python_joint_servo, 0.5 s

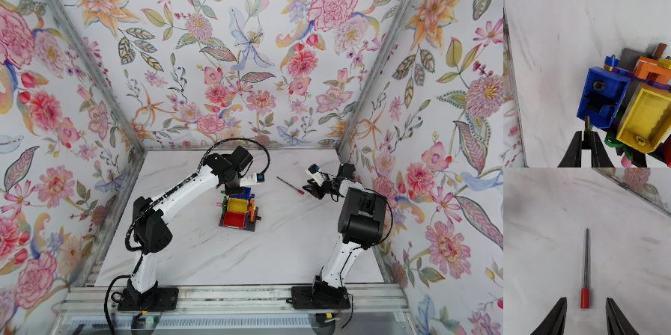R joints -19 112 69 -20 -48 -58, 442 -326 88, 54 60 -59, 76 -64 4, 39. L joints -43 120 118 -67 -10 44, 373 -5 188, 39 -11 -92, -92 -9 -38, 11. Camera -120 -61 901, 64 0 -77, -1 -100 0
right.servo_j([-0.339, 1.955, 1.205, -0.350, -0.835, -1.011])
right.gripper.move(0.039)
left.servo_j([-0.753, 2.090, 2.058, -1.168, -0.182, 0.776])
left.gripper.move(0.011)

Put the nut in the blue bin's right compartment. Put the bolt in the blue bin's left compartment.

right.servo_j([-0.400, 2.027, 1.110, -0.207, -0.934, -1.025])
left.servo_j([-0.753, 2.083, 2.023, -1.145, -0.205, 0.766])
left.gripper.move(0.000)
